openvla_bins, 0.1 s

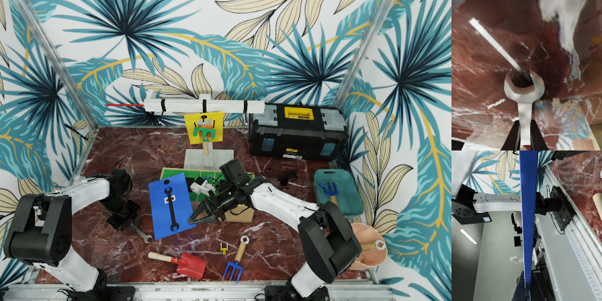R -96 202 702, -86 46 -21, 13 59 79, 4. L -331 280 883, 20 73 65, 59 -62 52, 13. Camera 896, 2 -62 -78

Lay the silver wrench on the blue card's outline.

128 128 128 128 128 128 0 130 121 119 138 142 144 0
